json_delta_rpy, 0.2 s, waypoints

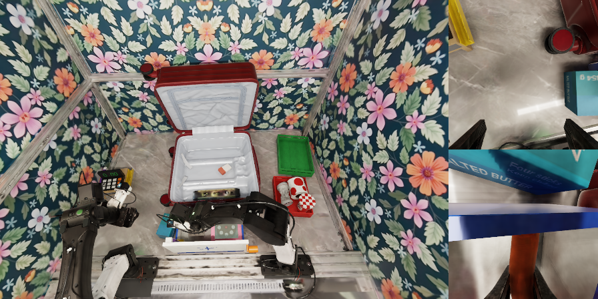R 165 63 30, 29 18 -94, 95 2 30, 22. L 166 318 157, 42 -9 -91, -23 -97 -1, 83. Camera -135 -72 897, 64 0 -77, -2 -100 -2

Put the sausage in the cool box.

{"right": {"position": {"x": -0.3, "y": 0.1, "z": -0.1}, "rotation": {"roll": 0.0, "pitch": 0.1, "yaw": 0.0}, "grip": 0.22}, "left": {"rotation": {"roll": 0.0, "pitch": 0.1, "yaw": 0.0}, "grip": 0.89}}
